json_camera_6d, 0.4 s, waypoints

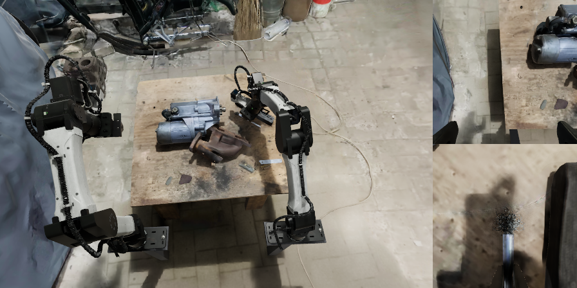R 135 -123 1128, -23 31 92, 64 -67 38, 9. L -342 -48 762, -2 4 100, 100 -6 2, 94. Camera 931, -2 -51 -86
{"right": {"position": [0.135, -0.123, 1.128], "rotation": [-0.737, -0.674, 0.045, 0.636, -0.670, 0.382], "gripper": 0.009}, "left": {"position": [-0.342, -0.048, 0.762], "rotation": [-0.060, -0.997, 0.040, 0.998, -0.059, 0.021], "gripper": 0.094}}

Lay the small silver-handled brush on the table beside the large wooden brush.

{"right": {"position": [0.128, -0.106, 1.156], "rotation": [-0.735, -0.677, 0.040, 0.632, -0.663, 0.401], "gripper": 0.005}, "left": {"position": [-0.342, -0.048, 0.762], "rotation": [-0.060, -0.997, 0.040, 0.998, -0.059, 0.021], "gripper": 0.094}}
